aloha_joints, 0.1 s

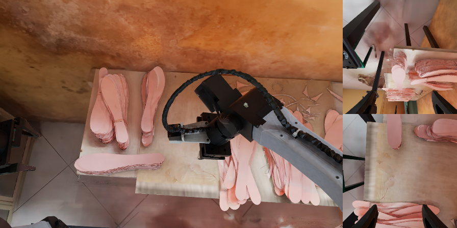R joints 42 103 85 -62 -16 -52, 249 -26 133, -5 33 -94, 100 10 -2, 61. L joints 36 85 71 -87 21 -59, 202 382 161, 6 -39 -92, 99 12 2, 79. Camera 47 37 815, 38 2 -92, 5 -100 0
[0.625, 1.484, 1.247, -1.520, 0.360, -1.032, 0.85, 0.730, 1.795, 1.487, -1.076, -0.278, -0.909, 0.66]

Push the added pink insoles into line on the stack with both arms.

[0.643, 1.490, 1.258, -1.532, 0.316, -1.012, 0.86, 0.722, 1.768, 1.494, -1.096, -0.311, -0.929, 0.66]
